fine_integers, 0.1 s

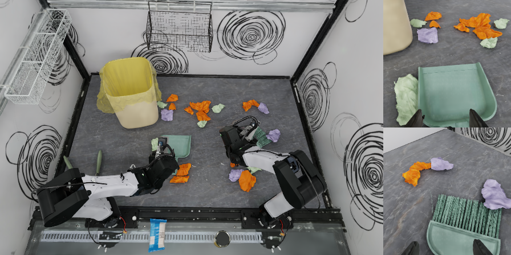R 345 -257 84, 73 -50 -47, -61 -79 -9, 51. L 252 98 94, 86 -14 -48, -15 -99 3, 44. Camera -156 12 986, 51 -2 -86, 0 -100 2
34504,-25651,8415,23352,-8659,14556,5077,25196,9815,9399,26146,-1675,15395,4377

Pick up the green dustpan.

31822,-24591,7102,21866,-10528,12519,5012,22699,8486,7120,27763,-439,14688,4417
